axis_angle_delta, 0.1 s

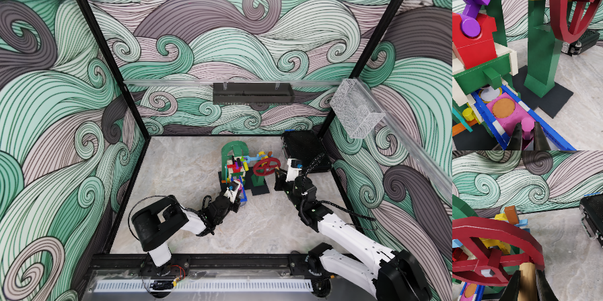R 329 -175 207, 94 24 -25, 17 -95 -26, 16. L 287 -2 103, 79 -55 -26, -57 -82 0, 13. Camera -126 57 887, 64 0 -76, 0 -100 0

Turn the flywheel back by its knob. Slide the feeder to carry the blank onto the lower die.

right position: 0.0 0.0 0.0; gripper: 0.0
left position: 0.8 0.1 0.0; rotation: 0.90 -0.09 -0.43 0.3; gripper: 1.0
